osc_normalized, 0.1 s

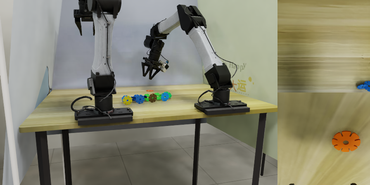R 429 -52 81, 6 31 -95, -93 -32 -16, 57. L 277 265 302, 44 -2 -90, -2 -100 2, 50. Camera -812 306 262, 95 -24 -21, -24 -97 0

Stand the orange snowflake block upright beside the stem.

[-0.025, -0.020, -0.057, -0.004, 0.039, -0.017, -0.22, 0.000, 0.000, 0.000, 0.000, 0.000, 0.000, -0.08]
